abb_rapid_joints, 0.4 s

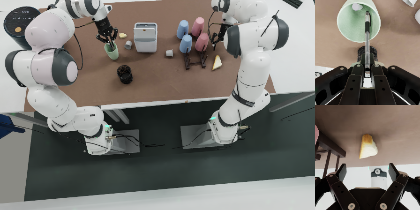R joints 22 23 -31 -109 14 83 -2, 411 -421 78, -69 16 -71, -23 -97 0, 87. L joints -1 3 -15 -114 -13 98 -28, 453 251 167, -37 -15 -91, 33 -94 2, 9. Camera -221 28 1098, 29 -2 -96, -8 -100 -1
T_ROB_R: MoveAbsJ [21.8,23.5,-31.3,-108.6,13.5,83.2,-2.0], vmax, fine, tool0;
T_ROB_R: g_MoveTo 87.1;
T_ROB_L: MoveAbsJ [-1.4,3.4,-15.1,-113.6,-12.7,97.9,-28.2], vmax, fine, tool0;
T_ROB_L: g_MoveTo 9.4;

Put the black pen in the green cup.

T_ROB_R: g_MoveTo 87.6;
T_ROB_L: MoveAbsJ [-1.6,4.9,-15.2,-115.4,-10.7,101.4,-27.9], vmax, fine, tool0;
T_ROB_L: g_MoveTo 0.4;
